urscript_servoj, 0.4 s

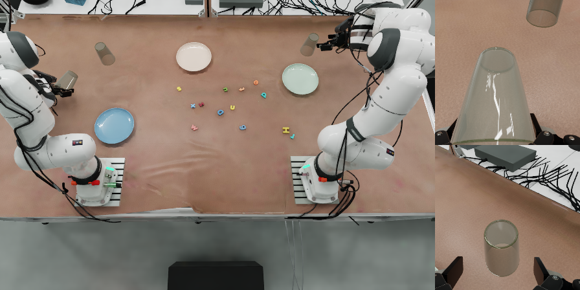R joints -21 26 7 -115 81 145 -124, 677 -613 125, 58 47 -67, 63 -78 0, 89. L joints 11 27 25 -136 -101 138 146, 471 763 22, 61 -25 -75, -38 -92 -1, 80. Camera -276 -23 1193, 33 -2 -94, -2 -100 1
servoj([-0.3717, 0.4545, 0.1160, -2.0084, 1.4156, 2.5305, -2.1703]) # right
rq_move(0) # right
servoj([0.1886, 0.4679, 0.4430, -2.3720, -1.7654, 2.4072, 2.5433]) # left
rq_move(25) # left

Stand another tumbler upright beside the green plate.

servoj([0.0506, 0.0654, 0.4505, -2.5867, -1.3333, 2.6894, 2.0710]) # left
rq_move(90) # left
